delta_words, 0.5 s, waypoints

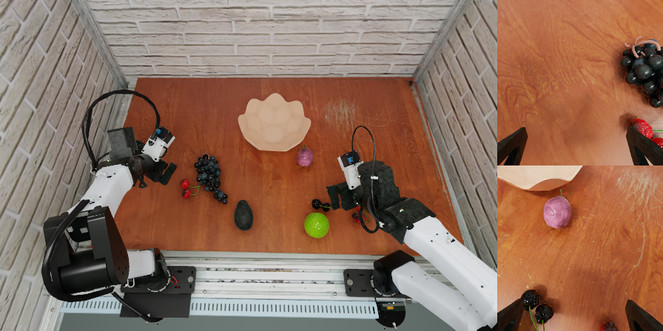R 252 747 374, -17 71 69, 94 -8 32, 92. L -284 764 469, 18 77 61, 83 22 -52, 92. Camera 862, -2 86 50, 100 2 0

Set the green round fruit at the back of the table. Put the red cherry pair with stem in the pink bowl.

R left 29 up 2 near 70 tipnear 10 ccw 5 tipright 2 L right 22 down 7 near 34 tipnear 15 cw 23 tipleft 6
